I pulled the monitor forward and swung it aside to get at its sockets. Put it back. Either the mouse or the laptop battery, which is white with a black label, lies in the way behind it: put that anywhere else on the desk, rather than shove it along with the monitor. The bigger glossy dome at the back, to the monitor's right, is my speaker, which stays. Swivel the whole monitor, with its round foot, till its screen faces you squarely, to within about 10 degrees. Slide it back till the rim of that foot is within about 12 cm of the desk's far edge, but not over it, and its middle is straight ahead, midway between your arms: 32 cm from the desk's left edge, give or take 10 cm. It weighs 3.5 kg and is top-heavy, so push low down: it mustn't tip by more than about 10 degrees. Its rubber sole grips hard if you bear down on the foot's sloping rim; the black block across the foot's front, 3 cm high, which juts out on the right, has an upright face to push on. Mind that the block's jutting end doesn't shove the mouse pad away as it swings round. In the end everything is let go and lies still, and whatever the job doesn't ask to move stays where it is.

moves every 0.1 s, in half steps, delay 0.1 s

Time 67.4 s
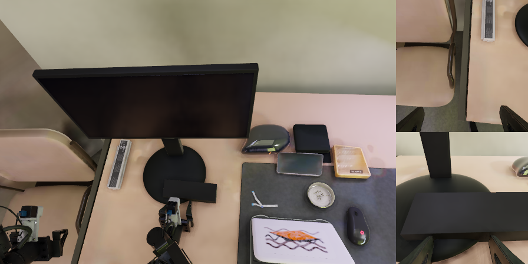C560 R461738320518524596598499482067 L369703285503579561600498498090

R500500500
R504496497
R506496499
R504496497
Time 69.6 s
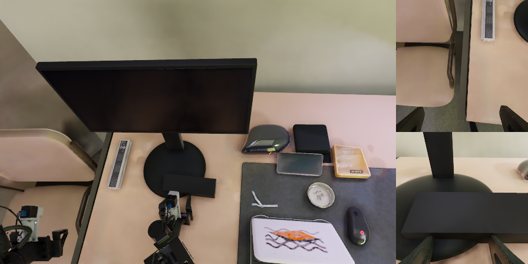C560 R461738325517522596598499483067 L369703285503579561600498498090

R497500509
R493500507
R494494517500494502500
R494486527503492504500
R497476535505492505500
R500472540507494509500
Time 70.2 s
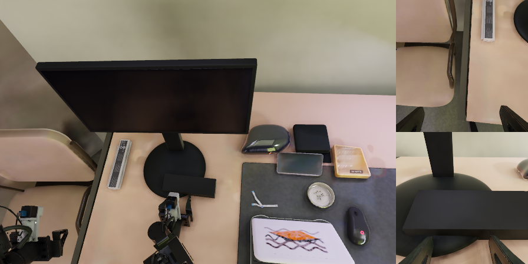C560 R461738325517522596599500483067 L369703285503579561600498498090

R500464540509496509500
R504454552514498512500
R508446568516498514500
R511438585518498513500
R510436598518498513500
R512434607518498513500
R519428625518498515500
R519424629520498515500
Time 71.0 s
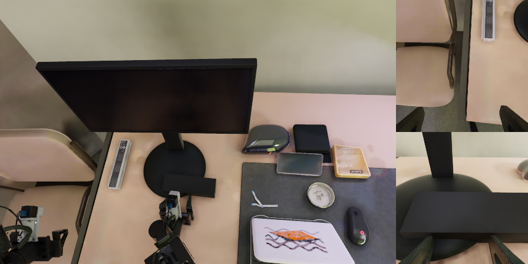C560 R461738326517523596598499483067 L369703285503579561600498498090

R500500500500500500500
R500500500500500500500
R496498501
R499500494
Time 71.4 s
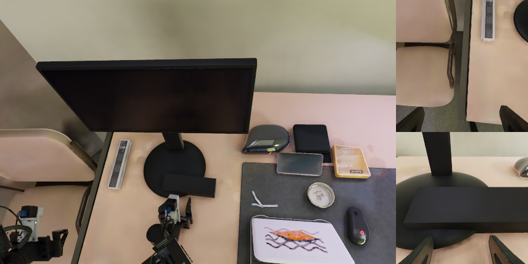C560 R461739323519522596598499481067 L369703285503579561600498498090

R499500494
R500492502500492500500
R499486510502488502500
R499486518500488502500
R498488525500490502500
R498482531505494505500
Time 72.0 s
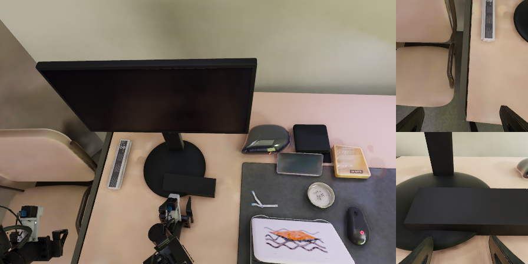C560 R461739324516522596599500484067 L369703285503579561600498498090

R502470538507496507500
R504462542511498508500
R500462540512496510500
R505456558514498510500
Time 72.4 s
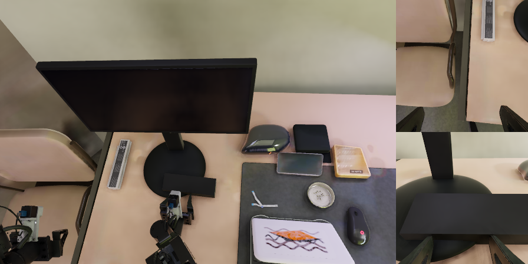C560 R461738326516522596599501484067 L369703285503579561600498498090

R507448576516498512500
R507448586516498512500
R513444601518498513500
R513440613518498513500
R507442616518496513500
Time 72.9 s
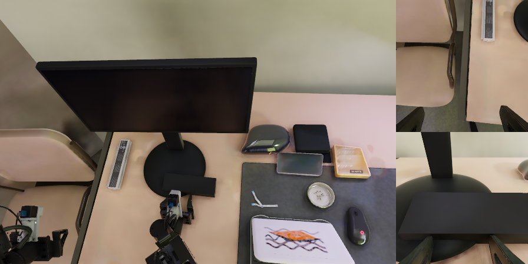C560 R462738326516522596599500483067 L369703285503579561600498498090

R515434629518496513500
R510436622518494513500
R521430638520496513500
R515430627520492511500
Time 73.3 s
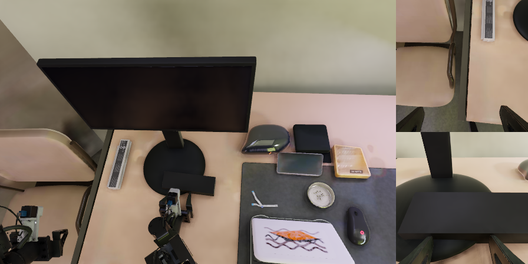C560 R461738328518522596598500482067 L369703285503579561600498498090

R500500500500500500500
R500500500
R505500495
R503500493
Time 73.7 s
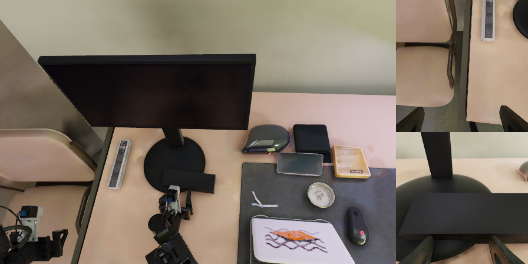C560 R461738330518522596598500481067 L369703285503579561600498498090

R503498495
R502498498
R502496498
R500492500502498502500
R501490504503494504500
R504484512507496505500
R507482521509496507500
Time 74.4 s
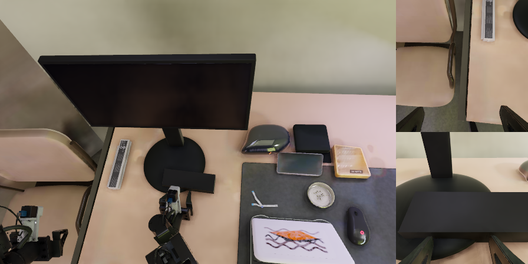C560 R461738330518522596598501482067 L369703285503579561600498498090

R512478528509498507500
R516472538511500508500
R520466556514502510500
R525458573516502510500
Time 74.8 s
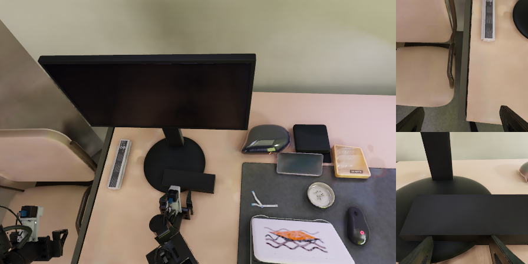C560 R461737330517521596598502482067 L369703285503579561600498498090

R526456583514502510500
R526454593514500510500
R528450605516500510500
R536446622516502512500
R536442632516502512500
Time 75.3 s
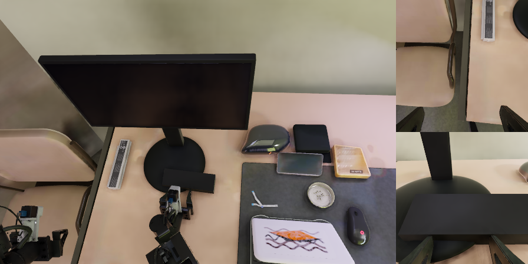C560 R461738331518521596598501482067 L369703285503579561600498498090

R529442625518500511500
R533450612518498513500
R537444616518498511500
R530438621520498511500
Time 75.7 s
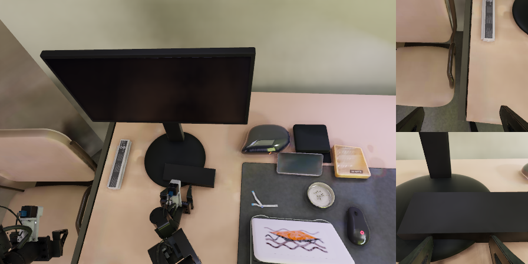C560 R461738335519522596598500480067 L369703285503579561600498498090

R539432640520498513500
R500500500500500500500
R500500500
R494498501
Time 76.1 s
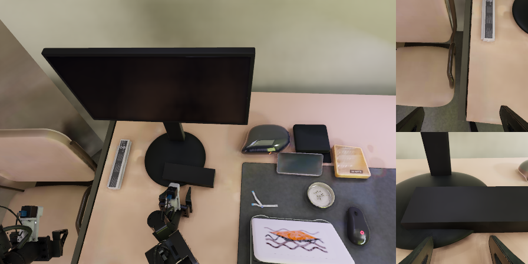C560 R461739333521522595598500479067 L369703285503579561600498498090

R495502497
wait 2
R501494504500494500500
R499492510500488502500
R496496515500486502500
R499498518502490502500
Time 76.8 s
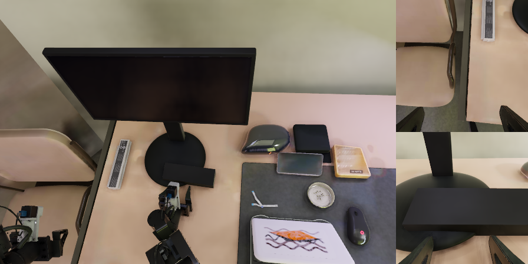C560 R460739334519522596598500481067 L369703285503579561600498498090

R504492524505494503500
R506488529507496505500
R512480539509500507500
R512472543511500508500
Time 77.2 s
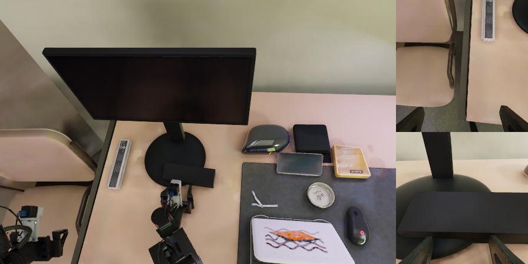C560 R461738336517521596598501482067 L369703285503579561600498498090

R519466558513502508500
R525456575516504510500
R525454585516502510500
R524456592514498510500
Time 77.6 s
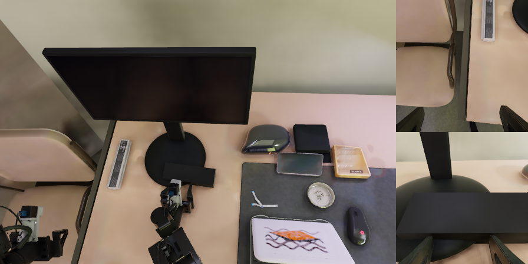C560 R462738336519521596598501481067 L369703285503579561600498498090

R532450608516500510500
R534448618516500512500
R528448621516498510500
R540444634516498512500
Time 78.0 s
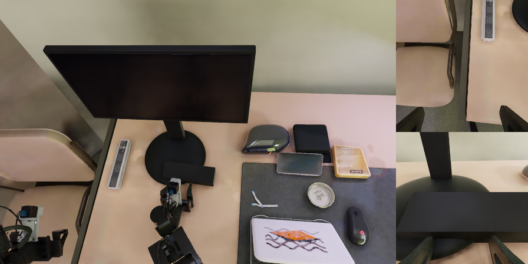C560 R461738337520520596598501480067 L369703285503579561600498498090

R500500500500500500500
R500500500500500500500
R506502483
R504500489
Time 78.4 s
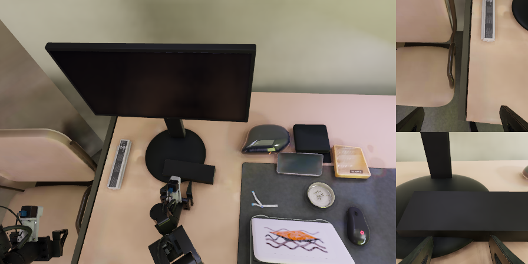C560 R461739339520521596598500479067 L369703285503579561600498498090

R502500490
R505500491
R505500491
R505492495498498500500
R506486499496494503500
R511476508501494504500
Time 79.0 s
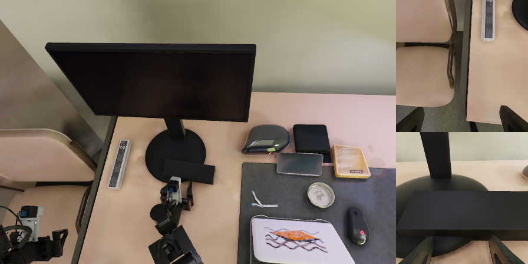C560 R462739339520521596598500479067 L369703285503579561600498498090

R515468518503496506500
R522458527509500507500
R530446536511504508500
R532440550513504508500
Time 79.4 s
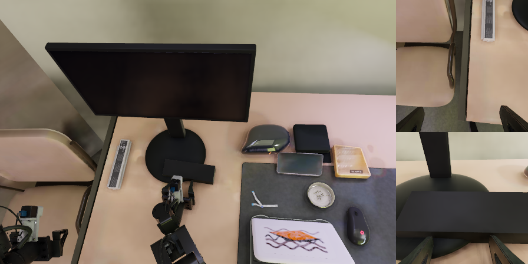C560 R463739339519522596598501481067 L369703285503579561600498498090

R538434567516506510500
R540432577518506510500
R543428589518506510500
R552424604518506510500
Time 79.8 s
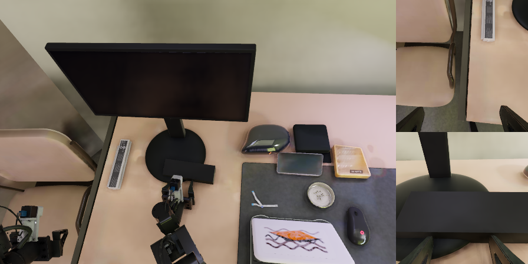C560 R463739339519522596598501480067 L369703285503579561600498498090

R546424608518504510500
R554420617518504510500
R547424614518502510500
R547422614520502509500
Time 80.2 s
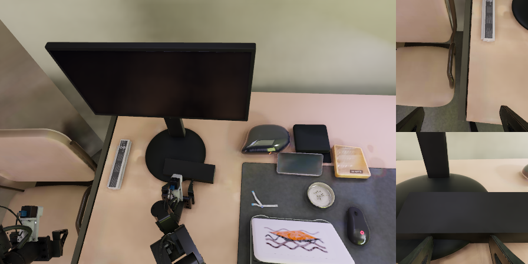C560 R463739339521523595598500478067 L369703285503579561600498498090

R556414633520502509500
R549420612518500510500
R500500500500500500500
R500500500500500500500
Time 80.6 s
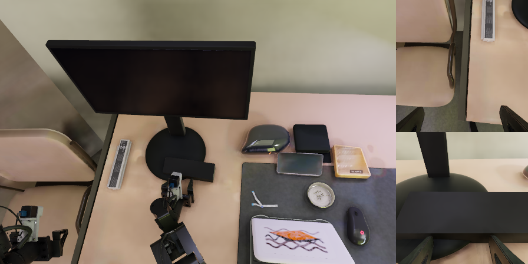C560 R462738342521523595598500478067 L369703285503579561600498498090

R503502495
hold
hold
hold
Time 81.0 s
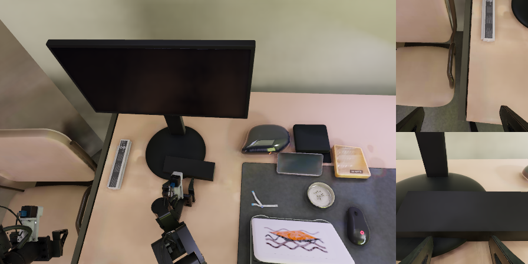C560 R463738342522523595598499478067 L369703285503579561600498498090

R491494507503494504500
R484492515507488505500
R489486522509490507500
R500484530509494505500
R513476536509498505500
R521464545513500506500
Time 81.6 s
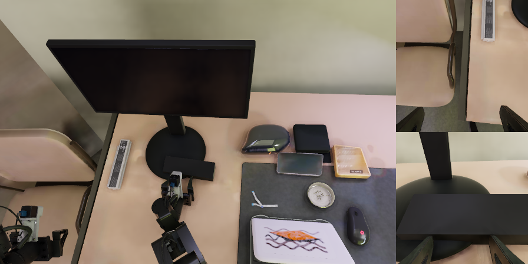C560 R462738343519522596598502480067 L369703285503579561600498498090

R527456563515502508500
R534448578518502510500
R535448588516502510500
R544446605518502510500
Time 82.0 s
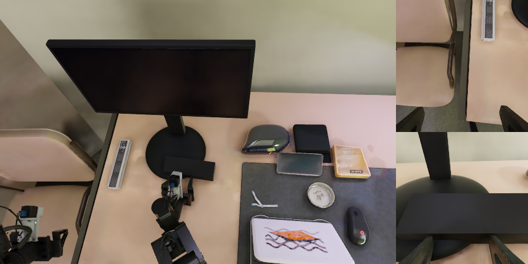C560 R462738343520521596598501479067 L369703285503579561600498498090

R537444610518500510500
R538444620518500510500
R550440620518500510500
R542434619518498510500
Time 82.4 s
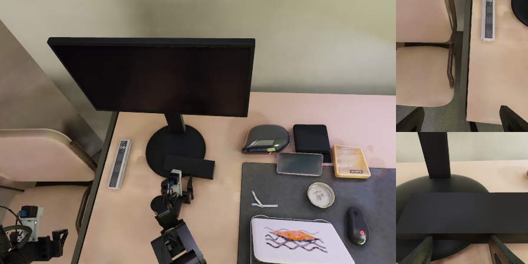C560 R462739343521522595598501478067 L369703285503579561600498498090

R551424642520498511500
R546432619520494509500
R547444596518496510500
R543444585518500510500
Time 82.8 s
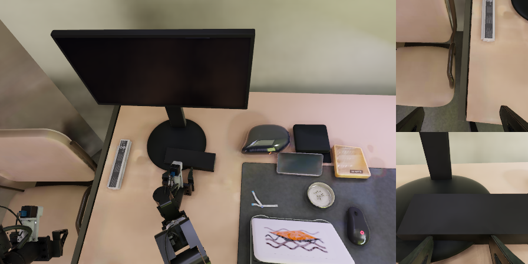C560 R462738352519522596598501480067 L369703285503579561600498498090

R543446589518502510500
R554444605518502510500
R556438615520504509500
R550436618520502511500
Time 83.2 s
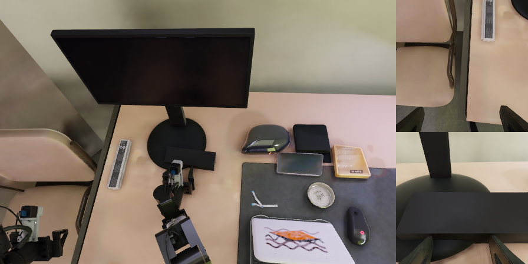C560 R462738353520523595598501480067 L369703285503579561600498498090

R562430628520502511500
R500500500500500500500
R500500500
R496500501
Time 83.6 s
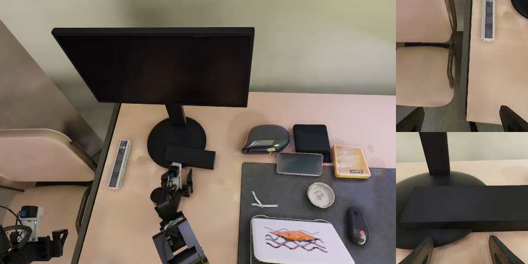C560 R462739351522523595597501477067 L369703285503579561600498498090

R497504494
R499506494
R497506494
R500500502500492498500
R503496508500484498500
R502500512500486498500
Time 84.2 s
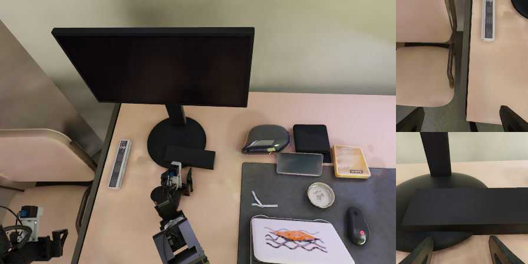C560 R461738352521522595598501479067 L369703285503579561600498498090

R505506518500490498500
R509496523504494499500
R512488528507496503500
R521478535509498505500
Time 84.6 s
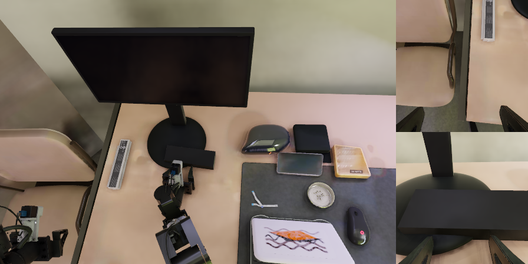C560 R462739353518522596598501482067 L369703285503579561600498498090

R526470539511500504500
R534464554513502506500
R541456571515502506500
R542454581515502506500
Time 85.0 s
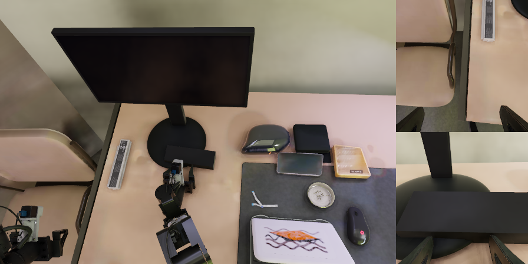C560 R463739354518522596598501481067 L369703285503579561600498498090

R550452594515500508500
R543452601515498506500
R556450619513498506500
R557448625515496506500
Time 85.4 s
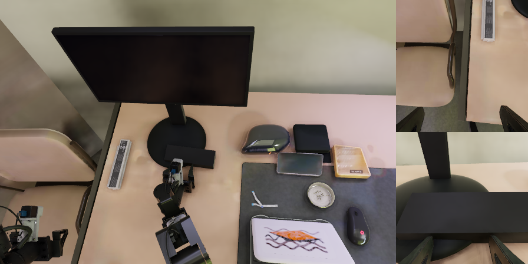C560 R463738355521521595598501478067 L369703285503579561600498498090

R551452628515494506500
R500500500500500500500
R500500500500500500500
R496500499
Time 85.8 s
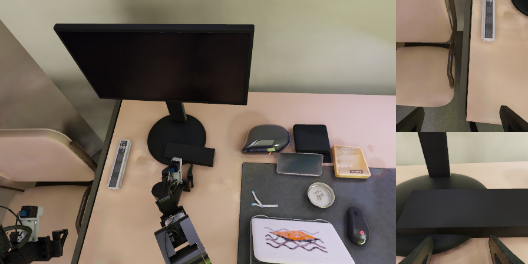C560 R462739356523521595597501476067 L369703285503579561600498498090

R496498499
R492500499498494498500
R493492509498488498500
R494484517498480498500
R502474524500482500500
R511462531504486501500
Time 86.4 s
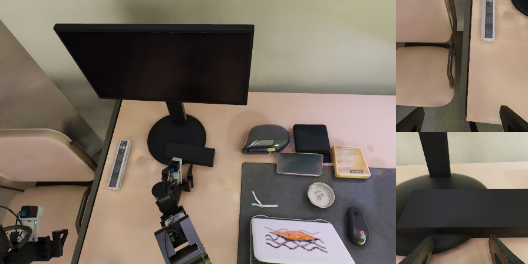C560 R462739356521522595598501478067 L369703285503579561600498498090

R523450535509494503500
R530438540511498504500
R541430557513500504500
R549422572515502506500
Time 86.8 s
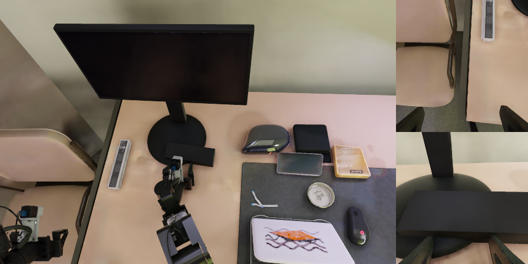C560 R462739357518522596598502481067 L369703285503579561600498498090

R551420581517500504500
R550418592517500504500
R562414606519500503500
R555414609519498503500
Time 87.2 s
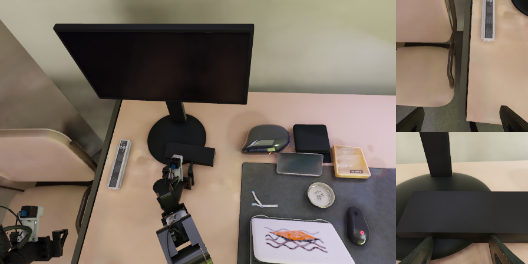C560 R462739357520524595598502479067 L369703285503579561600498498090

R565412626519496503500
R556422605519494503500
R567422599523498507500
R555422601523496507500
